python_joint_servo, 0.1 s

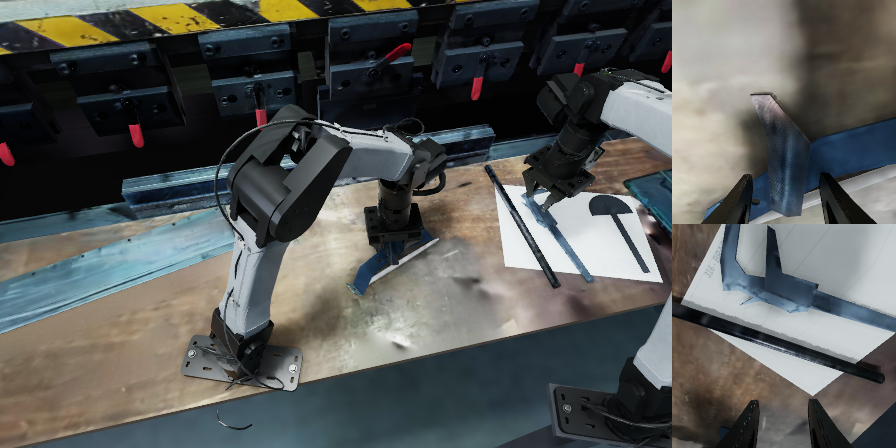R joints 18 113 96 -74 0 66, 355 -194 100, -1 0 -100, -74 -67 1, 36. L joints -40 112 75 -53 4 -52, 263 76 18, -5 -6 -100, 21 -98 5, 49. Camera -187 123 717, 57 8 -82, 14 -99 0
right.servo_j([0.314, 1.978, 1.680, -1.287, -0.005, 1.152])
right.gripper.move(0.036)
left.servo_j([-0.690, 1.954, 1.318, -0.931, 0.078, -0.901])
left.gripper.move(0.049)

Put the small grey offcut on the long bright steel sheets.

right.servo_j([0.316, 1.983, 1.686, -1.291, -0.005, 1.154])
right.gripper.move(0.037)
left.servo_j([-0.690, 1.971, 1.324, -0.936, 0.081, -0.901])
left.gripper.move(0.050)
